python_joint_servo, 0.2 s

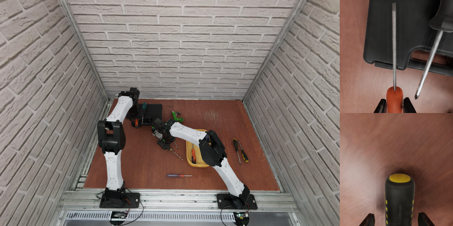R joints 51 137 116 -62 1 0, 313 76 25, 7 9 -99, 77 -63 0, 49. L joints -5 124 115 -74 -3 -19, 448 272 118, 12 3 -99, 24 -97 0, 17. Camera -123 53 891, 63 0 -77, 1 -100 1
right.servo_j([0.888, 2.387, 2.017, -1.076, 0.013, -0.001])
right.gripper.move(0.049)
left.servo_j([-0.091, 2.163, 2.007, -1.289, -0.050, -0.327])
left.gripper.move(0.017)

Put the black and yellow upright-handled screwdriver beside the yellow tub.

right.servo_j([0.887, 2.389, 2.001, -1.058, 0.017, 0.020])
left.gripper.move(0.000)
